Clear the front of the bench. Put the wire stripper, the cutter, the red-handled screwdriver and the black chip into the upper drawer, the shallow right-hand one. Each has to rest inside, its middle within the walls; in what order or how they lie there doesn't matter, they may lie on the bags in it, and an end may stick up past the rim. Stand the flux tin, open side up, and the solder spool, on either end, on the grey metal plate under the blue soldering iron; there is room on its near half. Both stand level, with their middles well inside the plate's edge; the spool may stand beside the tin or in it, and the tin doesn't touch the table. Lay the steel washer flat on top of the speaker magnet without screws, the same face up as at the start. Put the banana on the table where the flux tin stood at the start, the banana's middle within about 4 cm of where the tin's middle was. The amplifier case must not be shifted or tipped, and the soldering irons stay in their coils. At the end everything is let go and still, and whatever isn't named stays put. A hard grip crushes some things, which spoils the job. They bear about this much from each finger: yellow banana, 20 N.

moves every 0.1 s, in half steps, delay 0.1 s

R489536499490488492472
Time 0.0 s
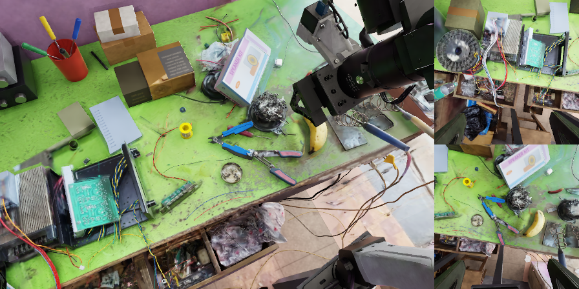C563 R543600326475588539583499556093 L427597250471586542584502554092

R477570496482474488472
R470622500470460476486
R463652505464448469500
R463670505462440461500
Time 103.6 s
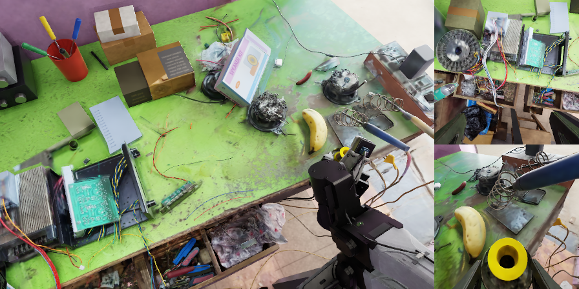C563 R577659322541545579589502454053 L427597249471586542584502554092

R508504507494498494490
R496494507
R497490505
R499490506
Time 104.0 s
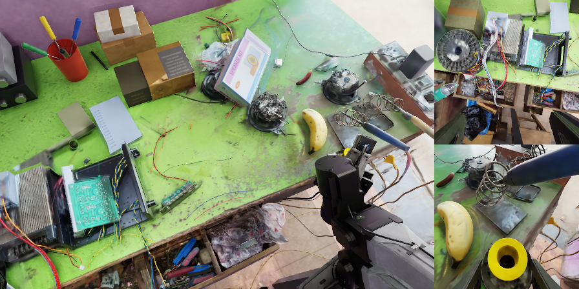C563 R578661323541548578589497455053 L427597249471586542584502554092

R499488506
R500488504506502501490
R500488504506502501490
R500488504
R500490504
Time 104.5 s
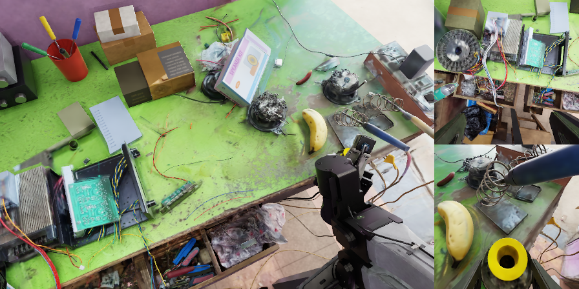C563 R578661323541548578589498455053 L427597249471586542584502554092

R501492503
R501494503
R501494503
R501496503
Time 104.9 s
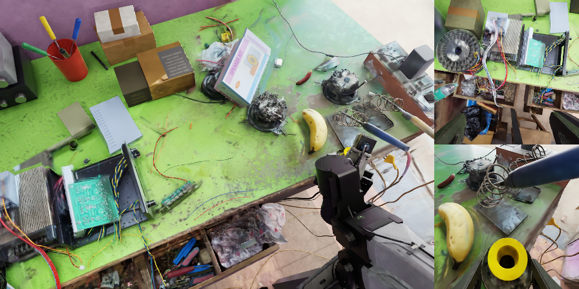C563 R578660323541547578589498454053 L427597249471586542584502554092

hold
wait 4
R507504508499500493490
R514510517500500484490
R522524514493500476490
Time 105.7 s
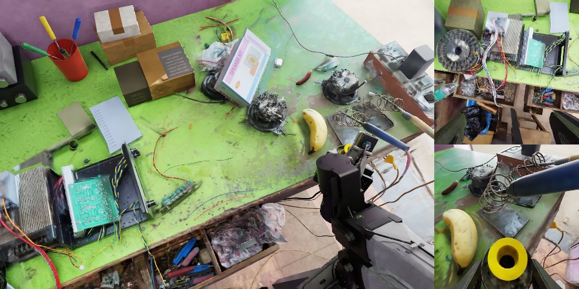C563 R578658326541542581589501454053 L427597249471586542584502554092

R528538506487500470490
R530542503484500471490
R529538505485498473490
R529534518486498481490
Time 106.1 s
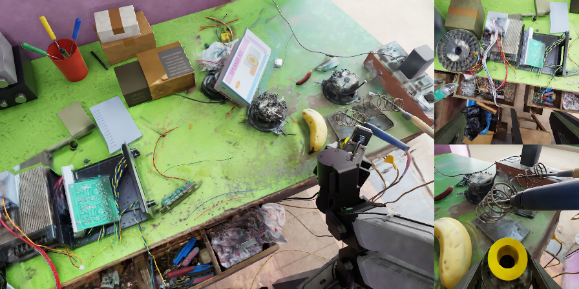C563 R581661331547537580587491452053 L427597249471586542584502554092

R526530535487496486490
R517530539489494492490
R505520544491490495490
R500518541494490499490
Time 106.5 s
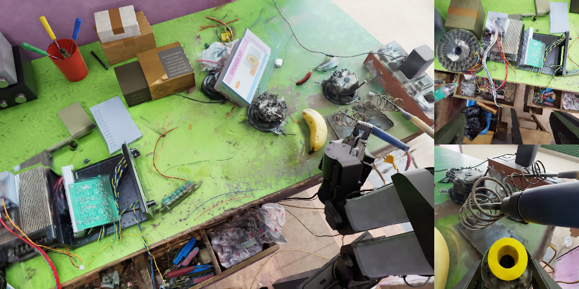C563 R586665335551537578586484451053 L427597249471586542584502554092

R499516538496492500490
R496518523495492502490
R496518507493492501490
R496512500495494502490
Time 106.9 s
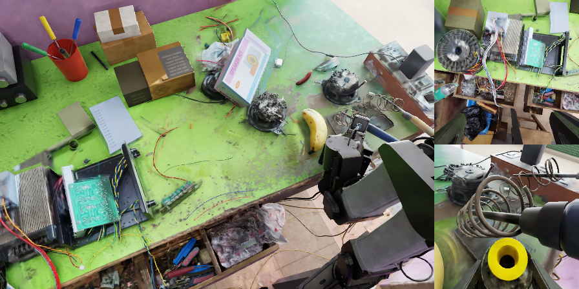C563 R587667339550538578586483452053 L427597249471586542584502554092

R496510500495494502490
R496510500496496503490
R496508500
R496508500
R496508500
R497508501
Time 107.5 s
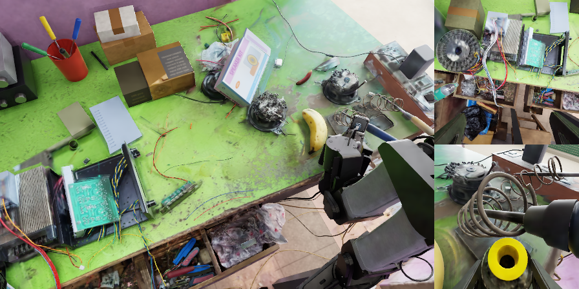C563 R587667339549539578587483454053 L427597249471586542584502554092

R498506499
R498504499
hold
hold
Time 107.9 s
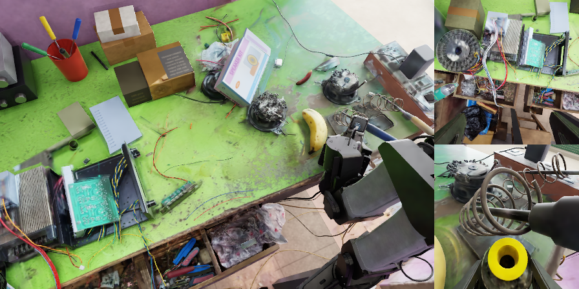C563 R586667339548540578587483455053 L427597249471586542584502554092

hold
hold
R493484492500494500514
R485464485499488502513
R470432493504480505511
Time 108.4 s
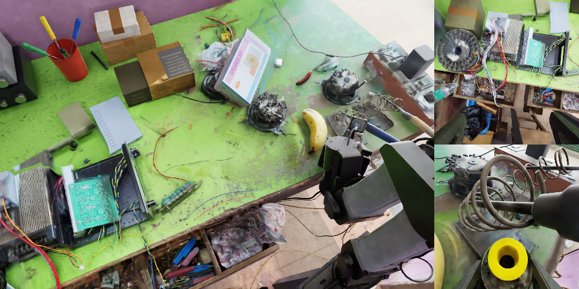C563 R586667337547543577588481457065 L427597249471586542584502554092

R458416502506476506500
R456428492499478506500
R454434484494480506500
R454434472489484508500
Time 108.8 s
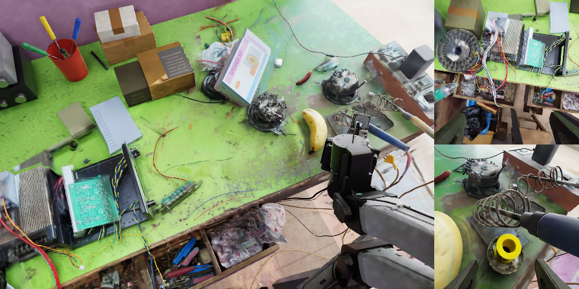C563 R582659332539550577592479467065 L427597249471586542584502554092

R451432464484488509500
R448436467472492510500
R445442472463496509500
R455450516459494512500
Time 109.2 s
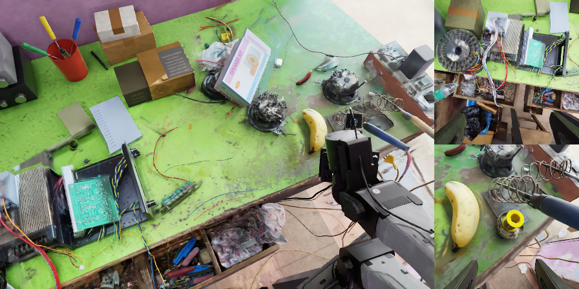C563 R575653322534569564594471481065 L427597249471586542584502554092

R462462557456490514500
R464484599446482516500
R463502617436474513500
R466508604447478510500
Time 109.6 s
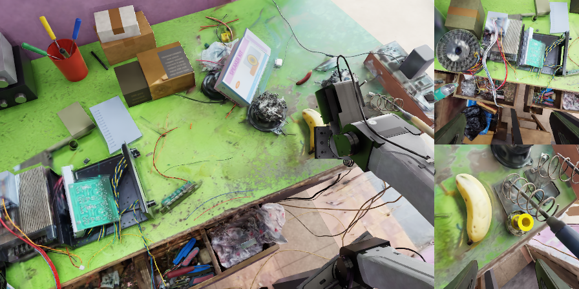C563 R571651334530588536595470494065 L427597249471586542584502554092

R470508579461486508500
R484512530477492505500
R494520499485496503500
R498514487492498502500
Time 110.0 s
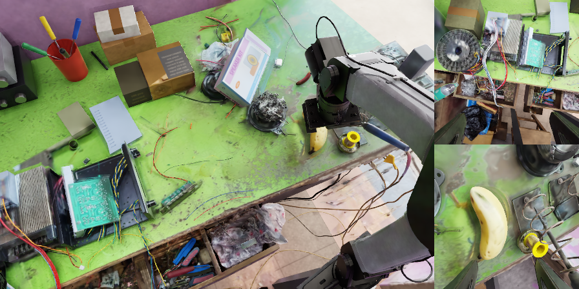C563 R568654342526594520596472505065 L427597249471586542584502554092

R499510490
R500510491
R500510491
R500510491
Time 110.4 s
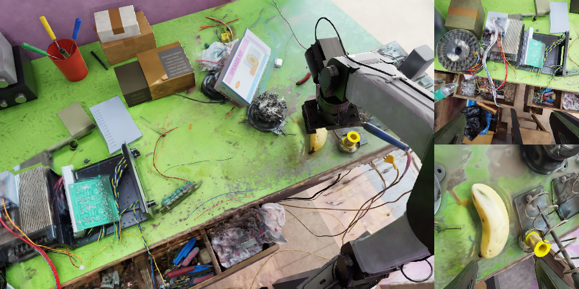C563 R568654342525595520596473505065 L427597249471586542584502554092

R500510491
R502510492
R502508492
R501506494
R500504496
hold
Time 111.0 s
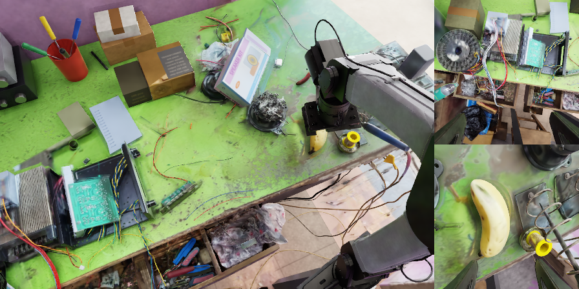C563 R568655341525595518596473506065 L427597249471586542584502554092

hold
hold
hold
R498508538506500515491
R494516574510502528491
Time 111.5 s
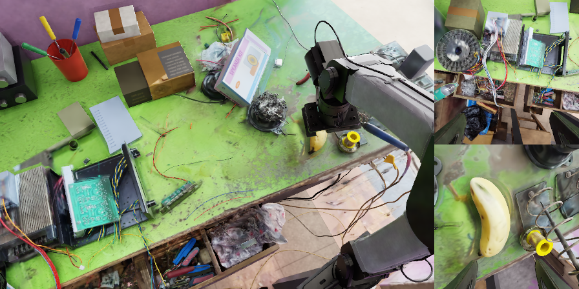C563 R569656341524595518597474506061 L427597249471586542584502554092

R494548556503502527495
R489566524498500520500
R487558502498498512500
R492554493496498507500
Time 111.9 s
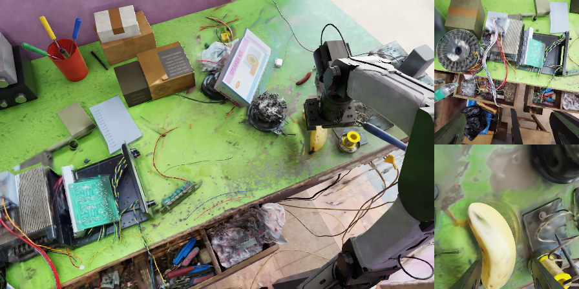C563 R569666347514597517599485504057 L427597249471586542584502554092

R496528500
R498510504
R499500506
R498498508
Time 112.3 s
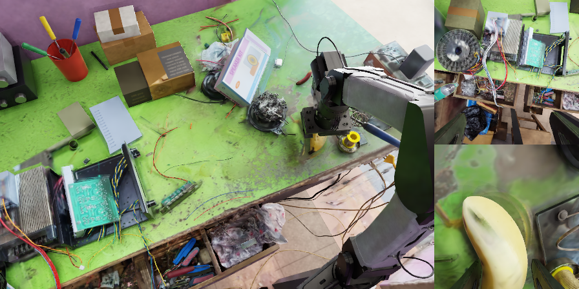C563 R568670346513598516599486504057 L427597249471586542584502554092

R498498508
R498498508
R499498506
R500498504
hold
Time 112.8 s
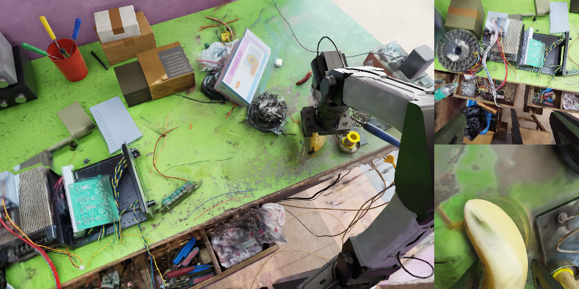C563 R568670346513598517599487504057 L427597249471586542584502554092

hold
R499500502500500500495
R499500502500500500495
R499500502500500500495
R499500502500500500495
R499500502500500500495
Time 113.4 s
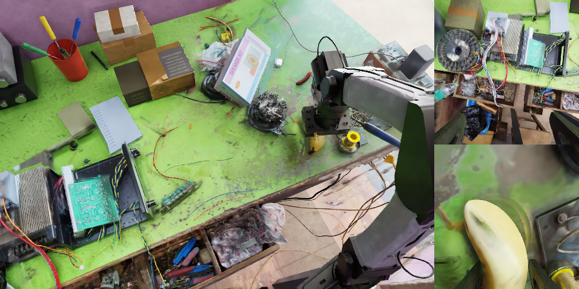C563 R568670346512598517599487504050 L427597249471586542584502554092

R501498503501500498495
R501498503501500498495
R501498503501500498495
R501498503501500498495
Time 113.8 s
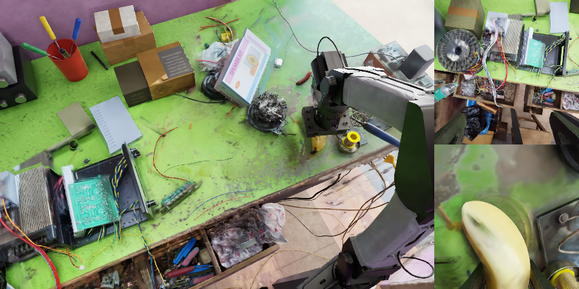C563 R568670346512598517599487504043 L427597249471586542584502554092

R501498503501500498495
R501498503501500498495
hold
hold
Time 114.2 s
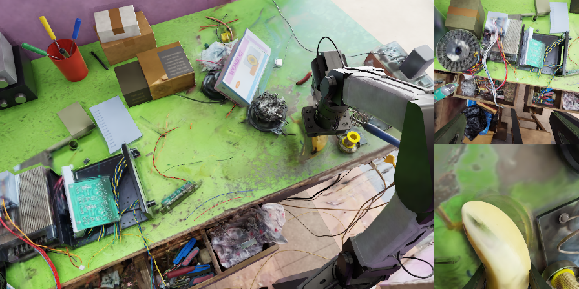C563 R568670346512598517599487504040 L427597249471586542584502554092

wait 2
R487450516511500501500
R473404528521502503500
R453422486517516502500
R435452439514530503500
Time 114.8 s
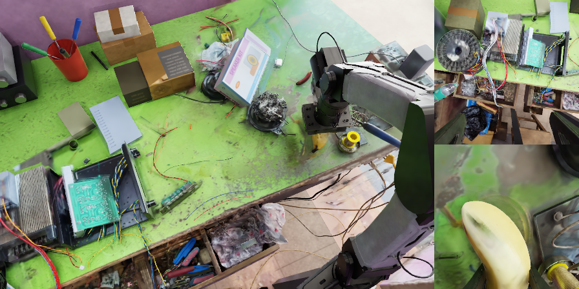C563 R566664347513597519599486503040 L427597249471586542584502554092

R424472394507516504500
R425482367502498505500
R420476383502486505500
R415470410505482507500
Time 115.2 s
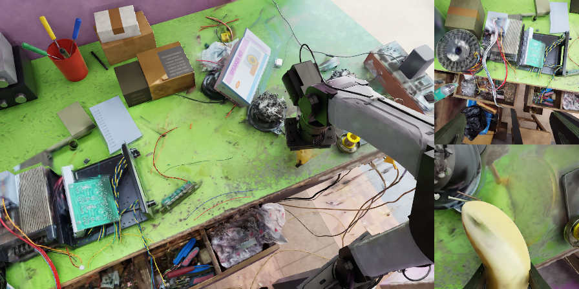C563 R552660330512597521599486506040 L427597249471586542584502554092

R392482447502492505500
R375494470495504504500
R355494486495508504500
R343488491499508506500
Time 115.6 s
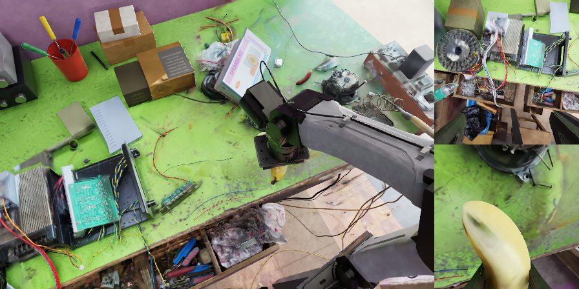C563 R531659323510598519598487515040 L427597249471586542584502554092

R364482482503496506500
R388478480506486506500
R450514475503490499500
R491552475497494494500
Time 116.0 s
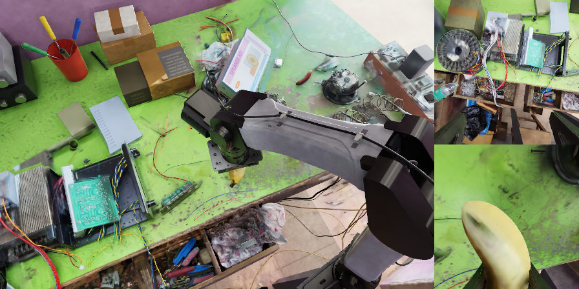C563 R511658320507597521597488523040 L427597249471586542584502554092

R513566480495500493500
R522568480494502490500
R520540488497504494500
R520518497497506496500
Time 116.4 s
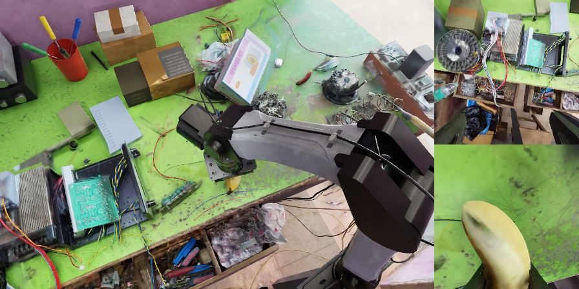C563 R512668319509598520596486523040 L427597249471586542584502554092

R518506496499506497500
R514506496
R514506496
R515506494
R515506494
R515506494
R511502497
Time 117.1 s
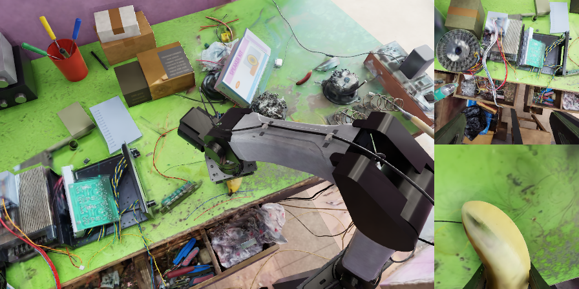C563 R513669319511597520596485523040 L427597249471586542584502554092

R507500499
R504498500
R503496499
R500496500
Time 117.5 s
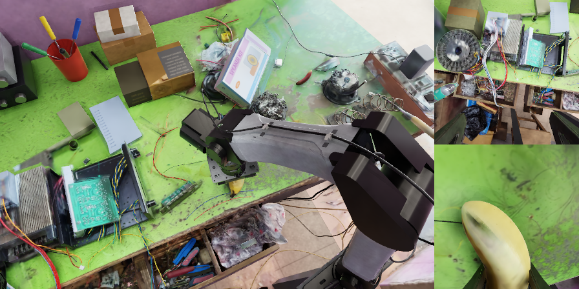C563 R514669319511597519596485521040 L427597249471586542584502554092

R499496502
R499496502
R499494502
R499494502
R497494501
R497496501
R497496501
R497496501501498503519
R498496499499498502519
R500498500500498500511
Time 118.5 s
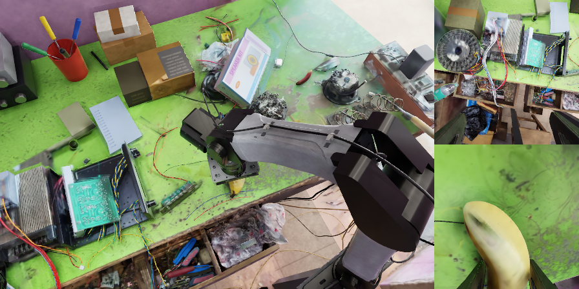C563 R513668319510597520597486521058 L427597249471586542584502554092

R501504498
R501506498
R501506498
R488462509505500507500
R472418521510500515500
R474394522511500517500
R479386522512502520500
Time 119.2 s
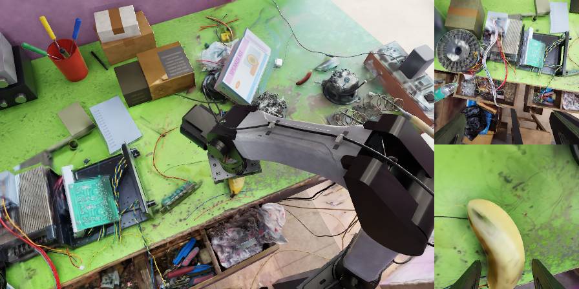C563 R512661320507597522597488521058 L427597249471586542584502554092

R528432511510512519500
R567474503508524518500
R612508504526542512500
R631524510543558510500
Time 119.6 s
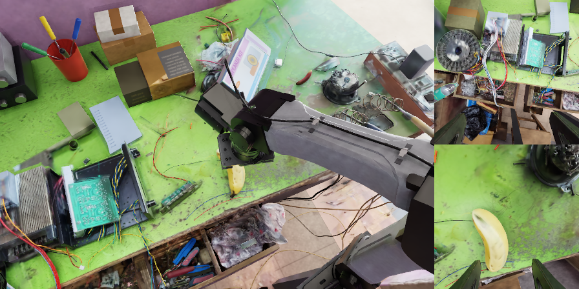C563 R521653322500595531599496510058 L427597249471586542584502554092

R650532518560572499500
R665532527568580489500
R676546528567584473500
R684558526564584462500
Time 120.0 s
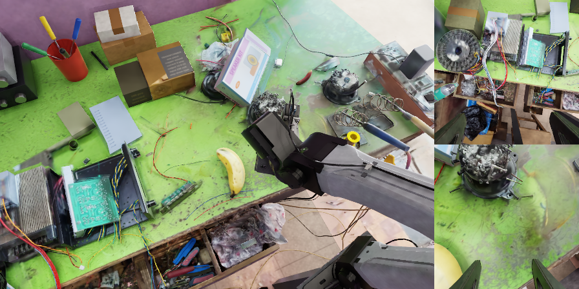C563 R544660326516579559596500473058 L427597249471586542584502554092

R677540515563578457500
R670522502560570453500
R635502499547554460500
R610498494534540464500
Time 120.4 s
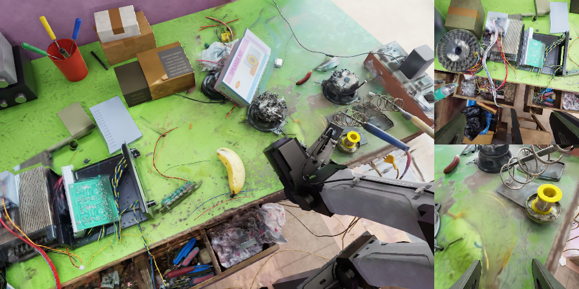C563 R568667329551552569580502440058 L427597249471586542584502554092

R574506498517522473500
R553520499501512478500
R535528499490504481500
R524530502489500487500
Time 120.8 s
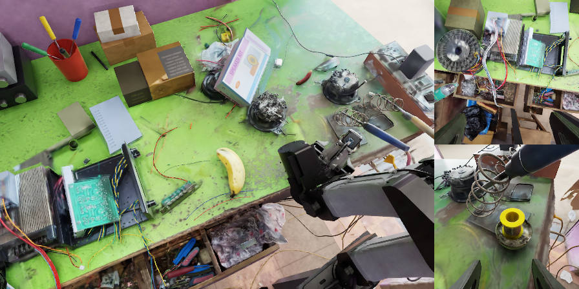C563 R577667331561540568573504432058 L427597249471586542584502554092

R515522497490498490500
R510518494489498492500
R504516493489498494500
R503514495493498496500
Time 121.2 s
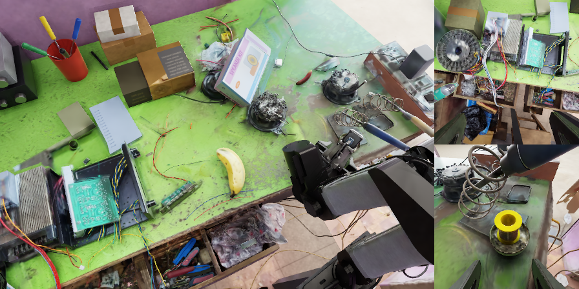C563 R579668331563539567573501432058 L427597249471586542584502554092

R501514494493498496500
R501514494493500496500
R500510496
R499506497
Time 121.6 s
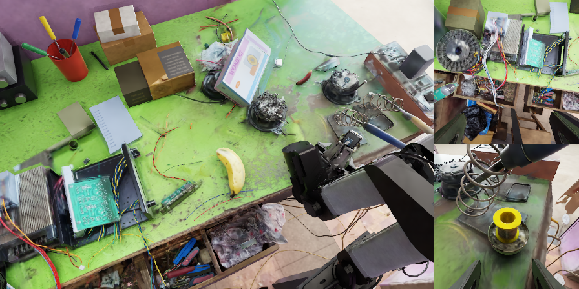C563 R579670331563540566573497432058 L427597249471586542584502554092

hold
hold
hold
hold
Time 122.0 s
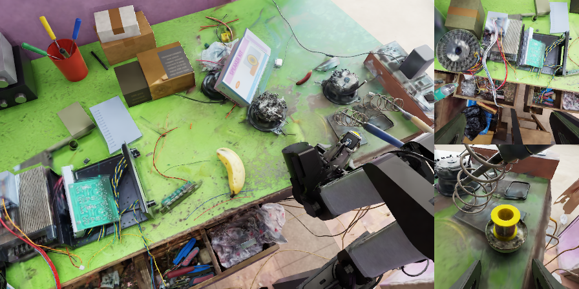C563 R579670330563540566573496432058 L427597249471586542584502554092

R503498506502500501495
R509498509502500501495
R510498510502498501490
R511502508498498499490
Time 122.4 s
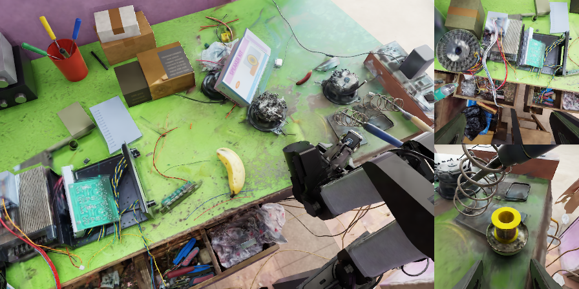C563 R580669332563539567573500431051 L427597249471586542584502554092

R510504510495498497490
R508502514494496499490
R506502517496496500490
R506502519497496501490
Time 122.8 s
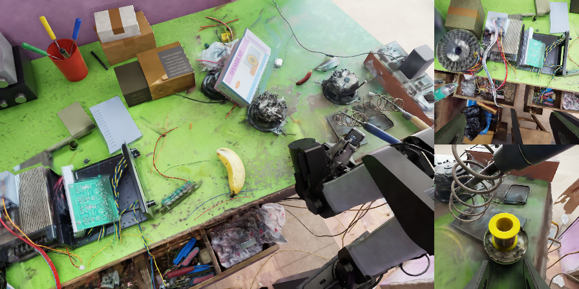C563 R582670333564540566572499431035 L427597249471586542584502554092

R503502515498496499492
R500500512498496499495
R497498510
R497496510
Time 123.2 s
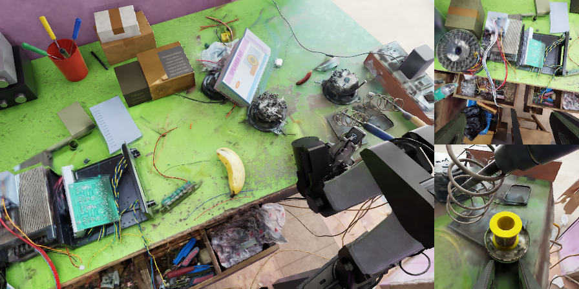C563 R583671334564540566573497432027 L427597249471586542584502554092

R497496510
R497496510
R498496508
R498496508
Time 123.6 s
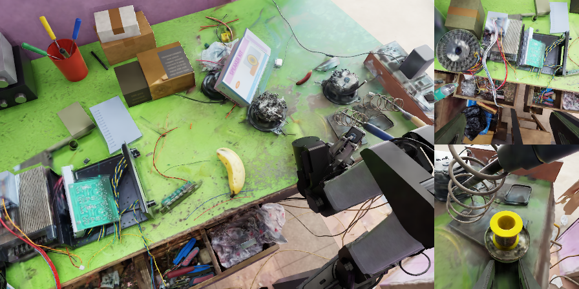C563 R583671334563541566573496432027 L427597249471586542584502554092

R498496508
R497496505
hold
hold
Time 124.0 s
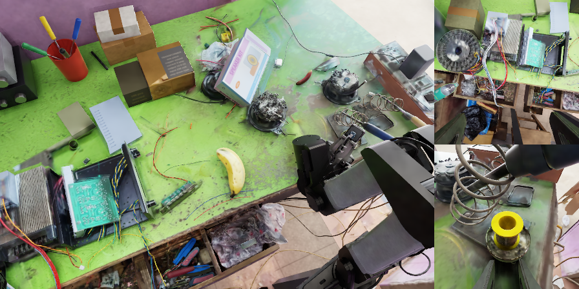C563 R582670335563540567574497433027 L427597249471586542584502554092

hold
hold
R488490493504500502540
R473482487505498503540
R458468481511500506540
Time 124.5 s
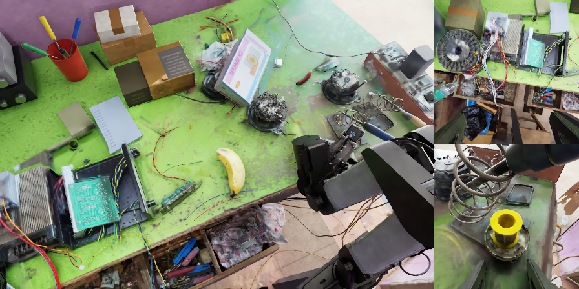C563 R581670334562542566574495433066 L427597249471586542584502554092

R450458479516502509525
R459444480520506509514
R469436481522508510500
R485424482515508515500
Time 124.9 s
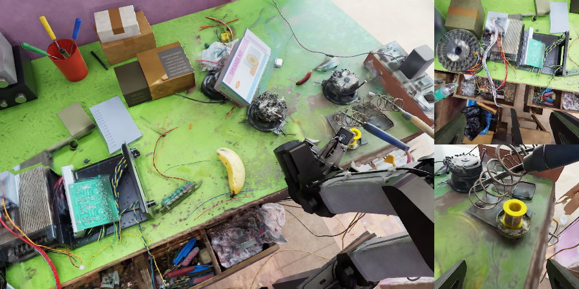C563 R574665329561543567576493435090 L427597249471586542584502554092

R493414484507508520500
R490406485499504531500
R480412482490498538500
R477430483489494537500
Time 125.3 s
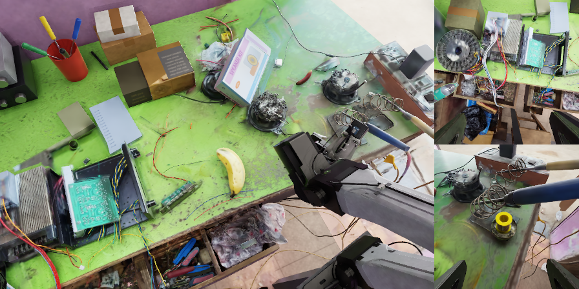C563 R574650324558552563575495434090 L427597249471586542584502554092

R480448487489496533500
R489488487487498520500
R495516488486498508500
R499522490489500503500
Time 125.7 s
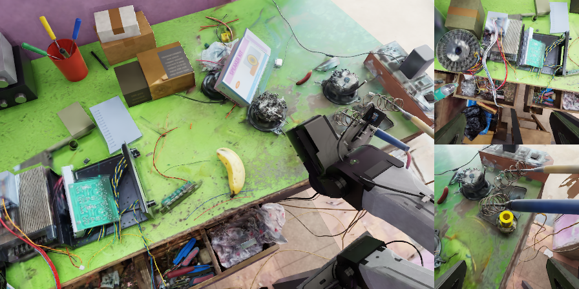C563 R572645322550562560577500436090 L427597249471586542584502554092

R502518492493500501500
R505514491
R507510492
R507510492
